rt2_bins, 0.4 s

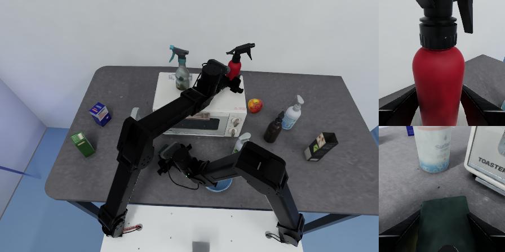R 296 151 23, 63 62 -47, 71 -71 1, 49. L 525 -112 263, 77 -61 -19, -63 -78 -1, 48. Camera -125 41 845, 56 1 -83, 3 -100 1

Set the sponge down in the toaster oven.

0 128 128 119 128 128 128 233 127 128 119 128 128 128 240
